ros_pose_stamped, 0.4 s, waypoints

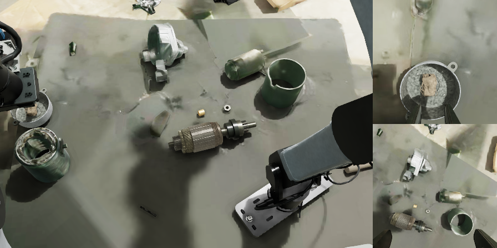R 273 -277 304, 45 -1 -89, 1 -100 2, 92. L 434 110 72, 27 -13 -95, -38 -93 2, 27. Camera -76 53 704, 40 -26 -88, -54 -84 1
right_pose: {position: {x: 0.2730, y: -0.2771, z: 0.3038}, orientation: {x: 0.973, y: 0.006, z: 0.230, w: 0.007}}
right_gripper: {position: 0.0922}
left_pose: {position: {x: 0.4344, y: 0.1104, z: 0.0720}, orientation: {x: 0.970, y: -0.188, z: 0.148, w: 0.038}}
left_gripper: {position: 0.0267}

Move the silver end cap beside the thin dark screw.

right_pose: {position: {x: 0.2730, y: -0.2771, z: 0.3040}, orientation: {x: 0.973, y: 0.006, z: 0.231, w: 0.007}}
left_pose: {position: {x: 0.4319, y: 0.0717, z: 0.0661}, orientation: {x: 0.982, y: -0.190, z: -0.007, w: 0.001}}
left_gripper: {position: 0.0273}
